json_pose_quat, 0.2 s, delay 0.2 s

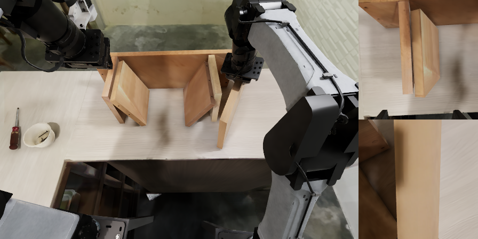R 461 -181 160, 22 -23 -95, -34 -93 15, 22. L 365 204 288, 39 3 -92, 5 -100 -1, 59. Camera 75 -22 578, 48 5 -88, 9 -100 -1
{"right": {"position": [0.461, -0.181, 0.160], "rotation": [0.096, 0.974, -0.162, 0.129], "gripper": 0.022}, "left": {"position": [0.365, 0.204, 0.288], "rotation": [0.009, -0.980, -0.026, -0.198], "gripper": 0.059}}

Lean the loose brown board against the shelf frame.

{"right": {"position": [0.462, -0.188, 0.151], "rotation": [0.134, 0.971, -0.151, 0.132], "gripper": 0.000}, "left": {"position": [0.365, 0.204, 0.289], "rotation": [0.009, -0.980, -0.026, -0.199], "gripper": 0.060}}
